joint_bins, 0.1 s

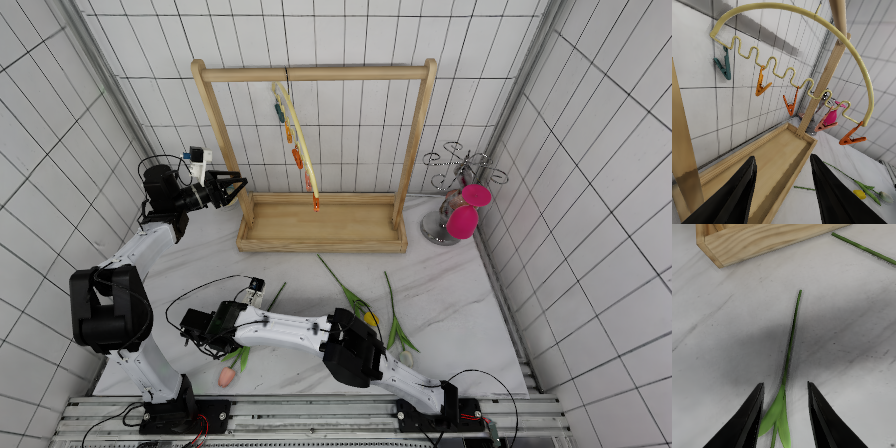R joints 76 139 126 -70 34 90, 211 158 86, 58 -3 -81, -24 -96 -14, 41. L joints 4 103 79 20 59 -12, 494 199 321, 57 -82 -2, -79 -55 28, 55. Camera -134 -53 879, 64 0 -76, -1 -100 0

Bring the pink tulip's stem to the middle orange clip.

128 131 134 124 127 129 110 128 128 128 128 128 128 148
